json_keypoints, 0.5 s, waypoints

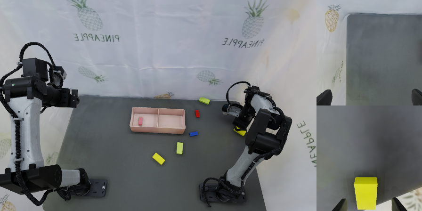R 323 -437 39, -6 -7 -100, 80 -60 -1, 51. L 278 360 294, 43 2 -90, 2 -100 -1, 93. Camera -117 -14 926, 52 1 -85, 4 -100 2
{"right": {"points": [330.4, -428.9, 158.2, 294.7, -415.7, 38.9, 352.0, -458.3, 38.4]}, "left": {"points": [227.0, 358.4, 402.7, 279.6, 303.7, 293.9, 277.2, 416.7, 294.6]}}

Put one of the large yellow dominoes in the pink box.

{"right": {"points": [330.3, -428.9, 158.2, 294.7, -415.8, 38.9, 351.7, -458.2, 38.4]}, "left": {"points": [219.6, 354.5, 413.0, 274.5, 296.3, 307.0, 275.5, 410.3, 306.1]}}
